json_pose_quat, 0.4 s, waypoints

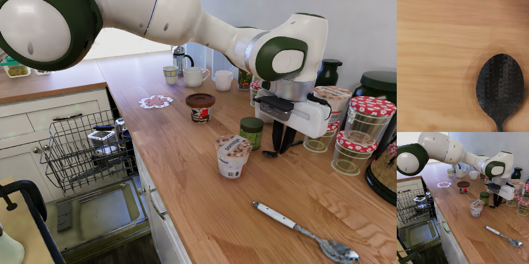R 667 -356 13, 0 0 -100, 26 96 0, 15. Camera 129 -542 384, 62 59 -51, 68 -73 -2
{"arm": {"position": [0.667, -0.356, 0.013], "rotation": [0.000, 0.133, 0.991, -0.001], "gripper": 0.015}}

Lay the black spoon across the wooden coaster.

{"arm": {"position": [0.667, -0.355, 0.014], "rotation": [0.001, 0.133, 0.991, -0.001], "gripper": 0.001}}
